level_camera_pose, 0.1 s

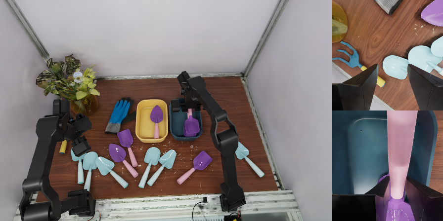R 130 861 542, 6 99 10, 100 -6 5, 16. L -371 792 367, -5 95 29, 56 27 -78, 37. Camera 967, 1 84 53, 100 -1 0
R532715385506599510600494505016 L407698342495595529556527422037

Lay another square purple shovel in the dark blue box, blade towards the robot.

R532716388506599510600494501000
